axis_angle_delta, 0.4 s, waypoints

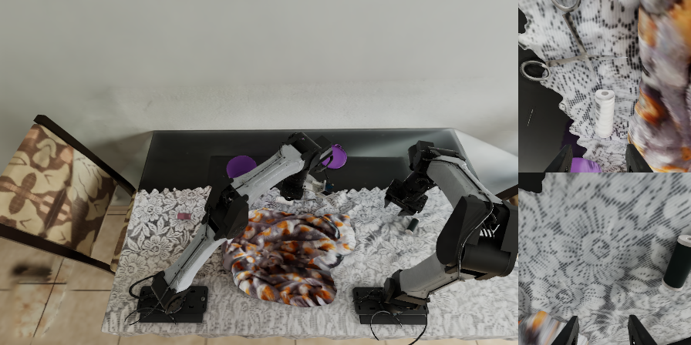R 257 -358 73, -9 8 -99, -62 -78 -1, 43. L 314 -37 74, 2 10 -100, -97 23 0, 45. Camera -81 42 869, 51 2 -86, 1 -100 -2

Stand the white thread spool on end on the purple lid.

right position: -1.6 -2.5 1.5; rotation: -0.41 -0.23 0.88 2.9; gripper: 4.4
left position: 0.3 -0.2 -1.8; rotation: 0.35 -0.92 0.19 2.4; gripper: 4.3
